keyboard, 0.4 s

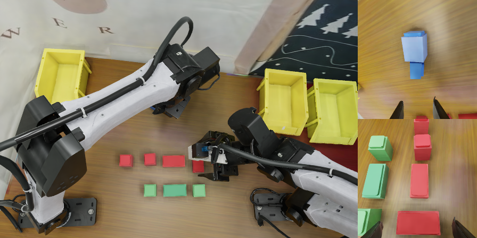R 68 671 79, -71 70 -4, -4 2 100, 78. L -44 639 224, -25 96 14, 83 28 -47, 31. Camera 728, 1 96 27, 100 -1 0

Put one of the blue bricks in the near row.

R> d8 r28 w11 k1 e4 l2 L> a2 f13 w5 x1
